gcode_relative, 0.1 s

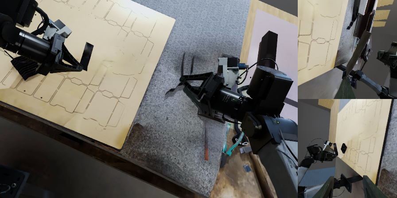R 325 -122 251, 38 82 -43, 8 -49 -87, 50. L 312 161 185, 19 -84 -51, 20 -47 86, 1. Camera 1 -7 726, 47 -6 -88, 25 -95 20

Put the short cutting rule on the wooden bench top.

T1 G91 G1 X-0.9 Y7.1 Z-3.4 A1.7 B1.3 C0.3 S47.6
T2 G91 G1 X-3.0 Y-6.5 Z2.1 A-1.7 B1.3 C0.8 S0.0
